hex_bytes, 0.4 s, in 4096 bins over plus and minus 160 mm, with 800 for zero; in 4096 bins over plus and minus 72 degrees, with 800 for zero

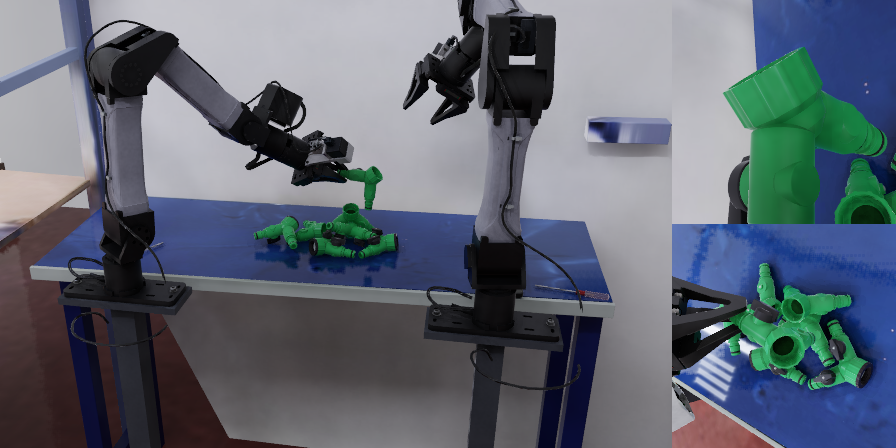R 159 323 1304, -53 79 32, 85 51 16, 61. L 10 465 1350, 81 50 31, -20 73 -66, 19. Camera 610, 0 39 92, 100 0 0

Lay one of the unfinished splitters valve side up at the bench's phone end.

8087FA8037FE8027FD54478C79489C9D68E0B83FFF
